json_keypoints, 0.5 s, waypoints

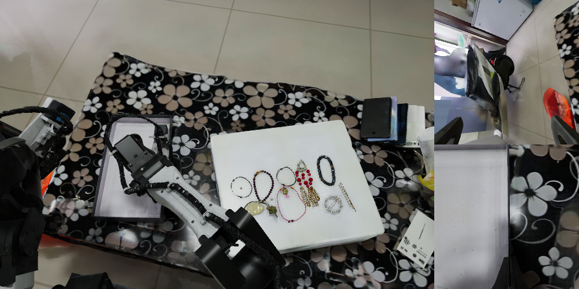R 341 188 45, 49 10 -87, 20 -98 0, 2. L 244 383 348, 71 63 -31, 5 -49 -87, 94. Camera 63 -19 812, 44 10 -89, 22 -97 0
{"right": {"points": [282.6, 175.5, 148.6, 339.1, 198.6, 44.7, 343.6, 176.7, 44.6]}, "left": {"points": [158.9, 307.2, 385.5, 247.1, 355.6, 298.8, 241.1, 410.8, 398.1]}}

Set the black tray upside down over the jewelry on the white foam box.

{"right": {"points": [285.2, 179.1, 180.4, 339.5, 197.5, 74.4, 343.3, 177.8, 74.9]}, "left": {"points": [158.7, 307.5, 385.7, 247.1, 355.3, 298.8, 241.0, 411.1, 398.1]}}
